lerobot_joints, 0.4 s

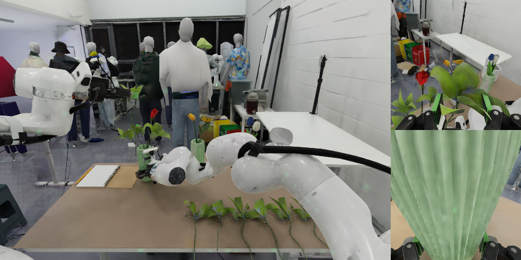R joints 32 63 18 -54 -133 169 121, 676 242 44, 75 56 -35, 60 -80 0, 73. L joints -16 -35 3 -135 -78 148 78, 520 222 458, 66 -71 -25, -69 -71 18, 59. Camera -304 -32 606, 94 1 -33, 1 -100 -1
{"right_j1.pos": 31.5, "right_j2.pos": 63.4, "right_j3.pos": 18.1, "right_j4.pos": -54.1, "right_j5.pos": -132.8, "right_j6.pos": 169.0, "right_j7.pos": 120.9, "right_grip.pos": 88, "left_j1.pos": -16.1, "left_j2.pos": -34.9, "left_j3.pos": 2.8, "left_j4.pos": -134.7, "left_j5.pos": -78.1, "left_j6.pos": 148.0, "left_j7.pos": 77.8, "left_grip.pos": 70}

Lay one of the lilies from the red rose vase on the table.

{"right_j1.pos": 31.5, "right_j2.pos": 63.4, "right_j3.pos": 18.1, "right_j4.pos": -54.1, "right_j5.pos": -132.8, "right_j6.pos": 169.0, "right_j7.pos": 120.9, "right_grip.pos": 39, "left_j1.pos": -10.9, "left_j2.pos": -34.9, "left_j3.pos": 2.0, "left_j4.pos": -133.8, "left_j5.pos": -60.1, "left_j6.pos": 131.6, "left_j7.pos": 57.6, "left_grip.pos": 23}
